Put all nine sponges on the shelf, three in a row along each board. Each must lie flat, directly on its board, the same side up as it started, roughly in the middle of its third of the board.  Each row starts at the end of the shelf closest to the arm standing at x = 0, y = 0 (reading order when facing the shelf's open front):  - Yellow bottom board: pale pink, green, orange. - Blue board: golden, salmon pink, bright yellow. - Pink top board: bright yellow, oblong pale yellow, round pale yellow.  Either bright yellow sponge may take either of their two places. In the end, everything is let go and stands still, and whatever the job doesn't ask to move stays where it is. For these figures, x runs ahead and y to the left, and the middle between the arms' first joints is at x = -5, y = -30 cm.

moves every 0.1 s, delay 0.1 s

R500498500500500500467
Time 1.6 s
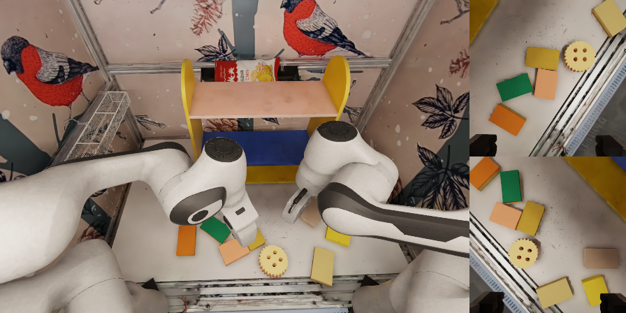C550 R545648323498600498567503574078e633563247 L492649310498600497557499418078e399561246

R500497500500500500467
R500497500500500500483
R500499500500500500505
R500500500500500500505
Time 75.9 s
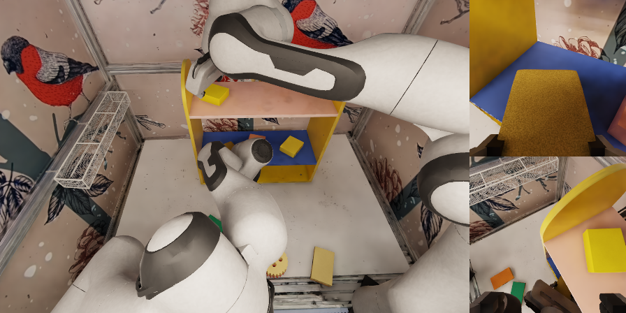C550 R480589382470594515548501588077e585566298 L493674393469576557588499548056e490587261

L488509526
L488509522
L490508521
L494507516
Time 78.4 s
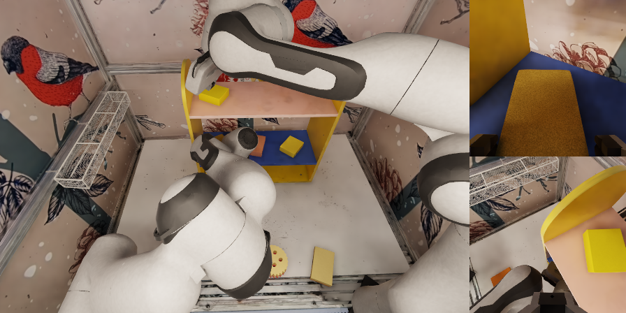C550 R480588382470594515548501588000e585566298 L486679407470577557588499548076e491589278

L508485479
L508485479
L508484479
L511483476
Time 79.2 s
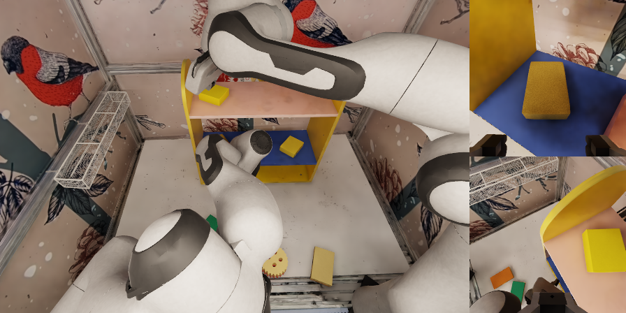C550 R480588382470594515548501588000e585566298 L494667392470577557588499548051e488584259

L504493489500500500460
L500495493500499500482
L502495494
L503495493
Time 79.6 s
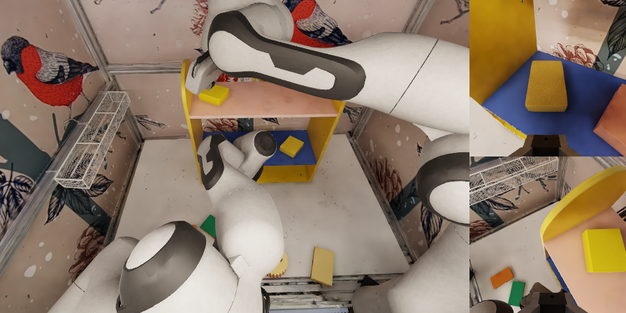C550 R480588382470594515548501588000e585566298 L496665389470577557588499548000e487584255

L502495494
L501496494
L501497495
L500499497
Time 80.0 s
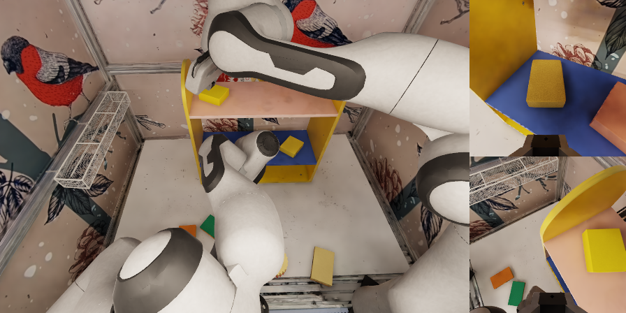C550 R480588382470594515548501588000e585566298 L497663387470577557588499548000e487583253

hold
hold
hold
hold
L502509493498503502500e498497500
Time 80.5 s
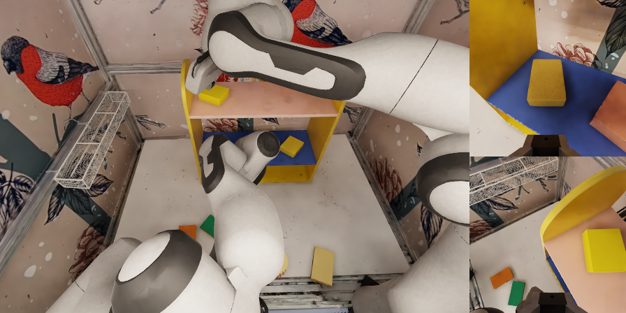C550 R480588382470594515548501588000e585566298 L497663386470577557588499548000e486583252

L508534475492512504500e492490502
L518564446486525506500e483480505
L525580415482537506500e475473508
L530577387480546504500e468470510
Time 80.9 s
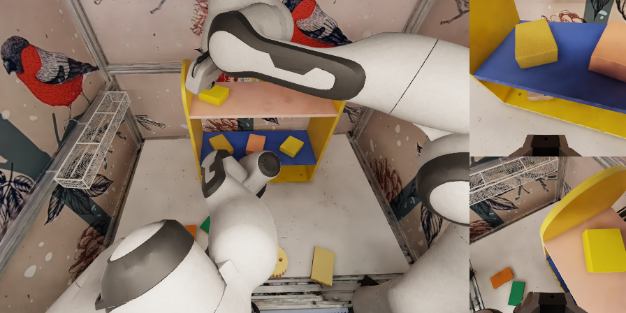C550 R480588382470594515548501588000e585566298 L503681370477583552597513522000e482578253

L532561366480551500500e464469511
L526539360482551496500e463472512
L515519369485547494500e466477512
L505504397488537493500e472483510
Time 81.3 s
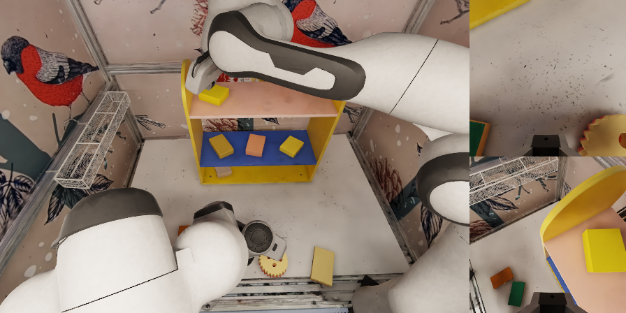C550 R480588382470594515548501588000e585566298 L516704314510594532584509446000e468567256

L500498439493521495500e482490508
L500498480497507498500e493496504
hold
hold
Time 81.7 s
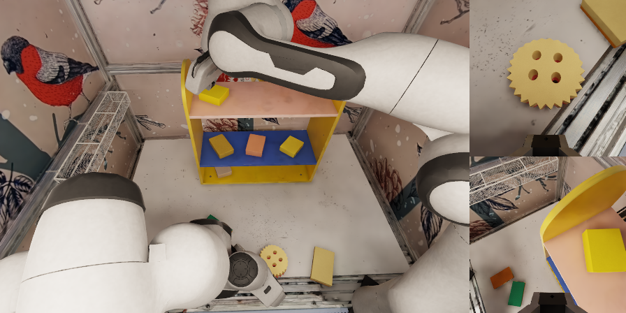C550 R480588382470594515548501588000e585566298 L517704291522596519567500425000e461563258

hold
hold
hold
R500503498500499500500e501499498
R499511493501496498500e502497494
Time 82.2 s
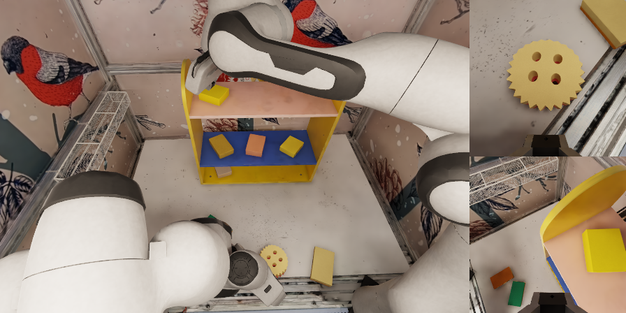C550 R480588382470594515548501588000e585566298 L517704291522596519566499425000e461563259

R498522487502492496500e503495489
R499531482503489495500e504492483
R503539479503487495500e507491479
R509545475503486494500e509489476
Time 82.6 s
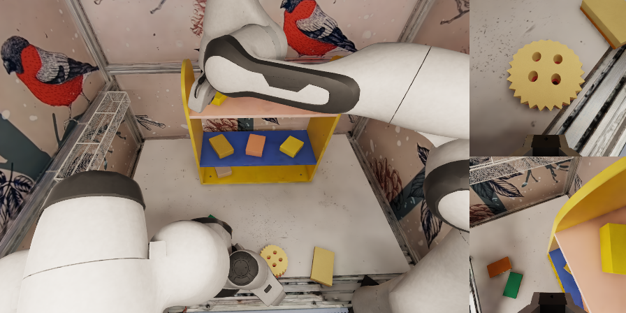C550 R480598376475596515535495593000e586564294 L517704291522596519566499425000e461563259

R515549473503485493500e511489475
R519550472503484494500e512490474
R524550473502484495500e514491475
R528549473502486495500e514492476
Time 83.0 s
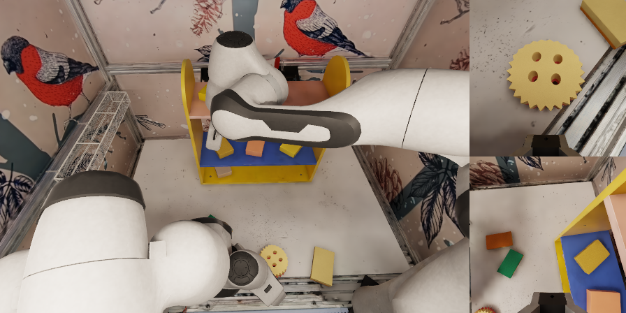C550 R486619365482597513512489599000e590561285 L517704291522596519566499425000e461563259

R529545474502487495500e514493478
R527538477501488497500e513495480
R525531481500490498500e512496484
R520522486500493499500e510497489
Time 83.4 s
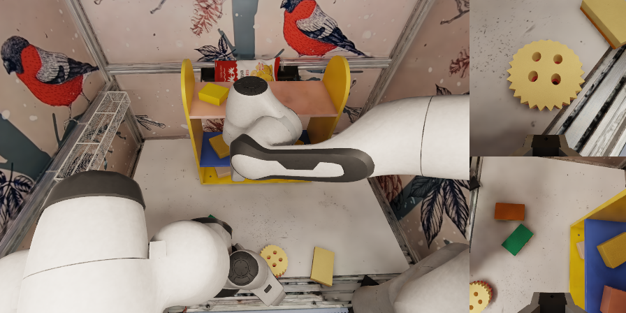C550 R497637355487598512492487599000e595558277 L517704291522596519566499425000e461563259

R512513491500496499500e507498493
R504504496e503499497
hold
hold
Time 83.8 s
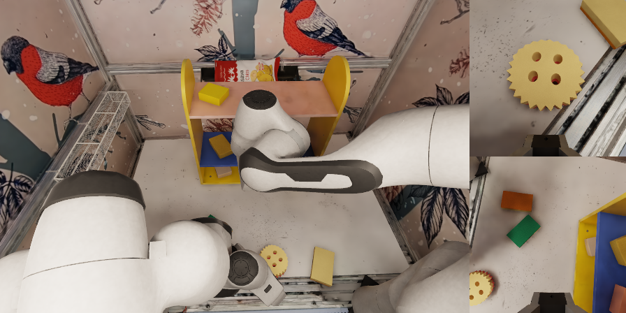C550 R502642352488599511487487598000e597558274 L517704291522596519566499425000e461563259

hold
hold
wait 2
R502506498500499500500e500500500
R507523492499495499500e500500501
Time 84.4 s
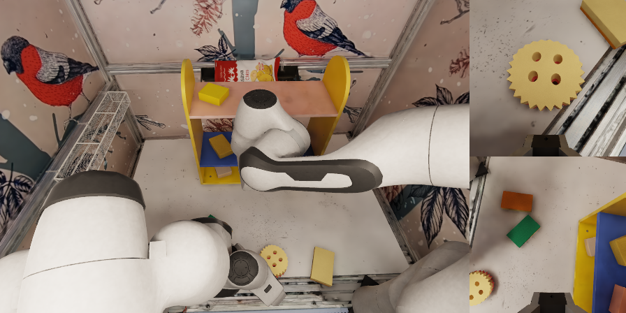C550 R502642352488599511486487598000e597558274 L517704291522596519566499425000e461563259

R514546484499490498500e499500503
R522565476498486497500e498501505
R531575469498484497500e497501506
R540577463497482497500e496501506
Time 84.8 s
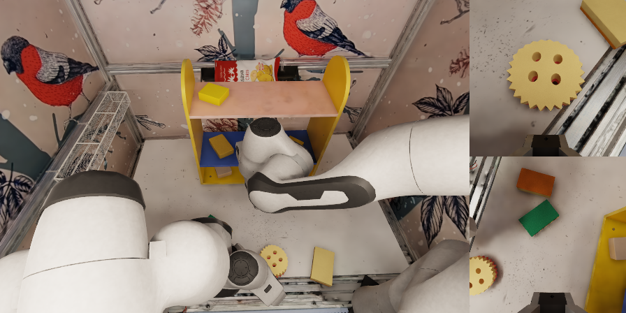C550 R510663344491599506469491595000e596558276 L517704291522596519566499425000e461563259

R548574457497481497500e497501505
R552566455498482497500e496501505
R552554457498483497500e496501504
R548542462498486497500e497501504
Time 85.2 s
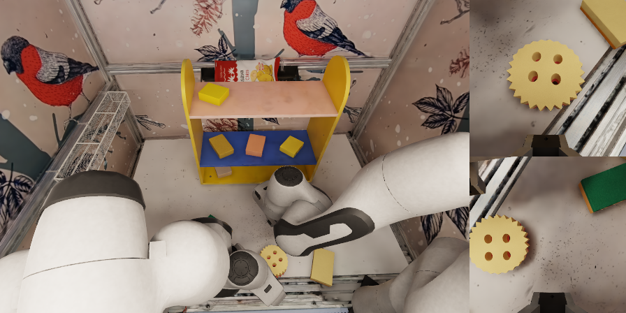C550 R531693326496600500444498583000e595558278 L517704291522596519566499425000e461563259

R538529471499489498500e497501503
R522516483500493499500e498501502
R507505494e499500501
hold
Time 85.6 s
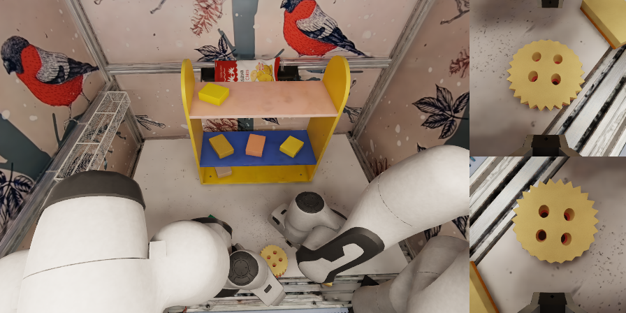C550 R545703315500600498433501574000e594559278 L517704291522596519566499425000e461563259

R498500501
hold
hold
hold
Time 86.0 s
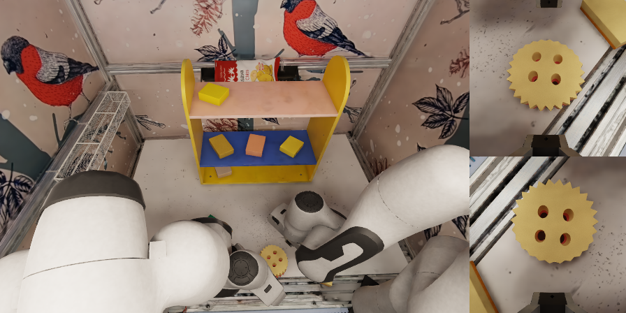C550 R545703316500600498433501574000e593559279 L517704291522596519566499425000e461563259

hold
R499508499 L501507501
R498515499 L502515502
R497521498 L503522504
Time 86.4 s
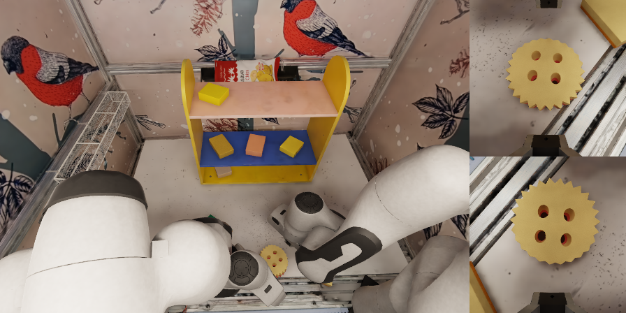C550 R545705315500600498433501574000e591559280 L517706292522596518566499425000e463564259

R496522498 L504523502
R497521499 L503523500
R498522500 L502523500
R499519501 L500520500
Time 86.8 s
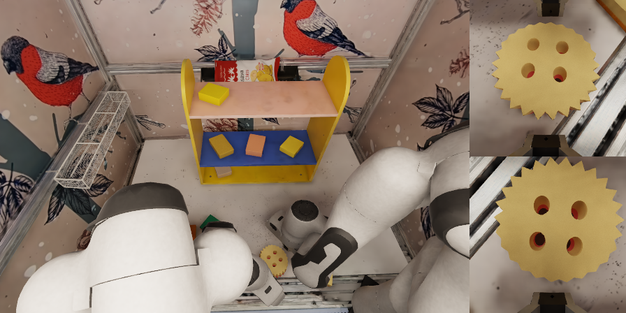C550 R544714315500600498433501574000e581564287 L518715293522596519566500425000e474571259

R499515500 L501516499
R496507498 L503509501
R494503496 L505505504
R492500494 L506502506
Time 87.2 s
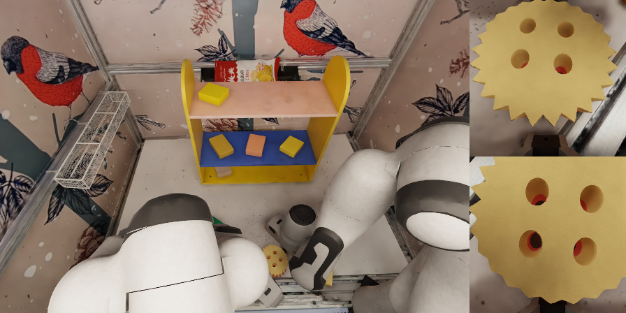C550 R543719314500600498433501574000e575568292 L519720293522596519566499425000e481577259

R492500493 L506501506
R492500494 L506501505
R494500495 L506501504
R496500497 L504501502
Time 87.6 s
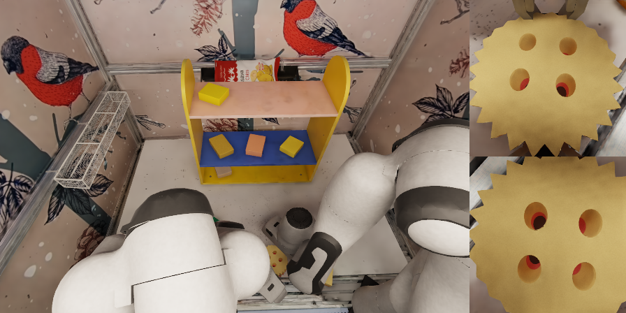C550 R541719312500600498433501574000e574568291 L521720295522596519566499425000e481577261

R497500497 L503501502
R497495497 L503495502
R497490498 L502490502
R497478497 L502478502
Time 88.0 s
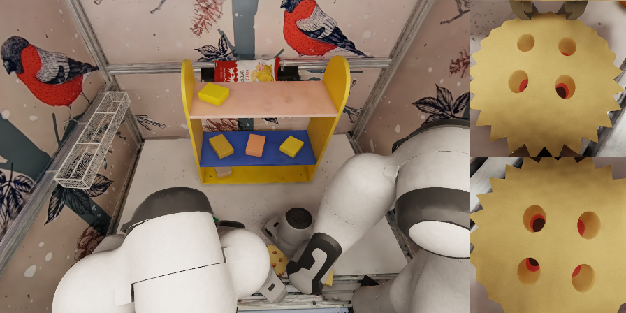C550 R540719312500600498433501574000e575567290 L521720295522596518566499425000e480576262

R497471497 L502470502
R498465496 L502465502
R498464496 L502464503
R498478497 L502478503
